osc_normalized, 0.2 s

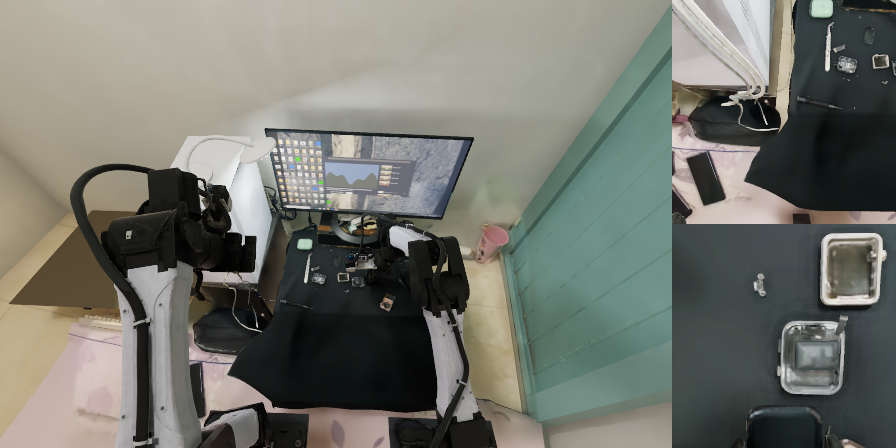R 445 -65 53, -6 31 -95, 100 8 -4, 34. L 272 246 443, 49 0 -87, 0 -100 0, 92. Camera -41 24 930, 63 3 -78, 3 -100 -1

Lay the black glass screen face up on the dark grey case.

[-0.001, -0.002, -0.004, 0.000, 0.007, 0.000, 0.37, 0.000, 0.000, 0.000, 0.000, 0.000, 0.000, -1.00]
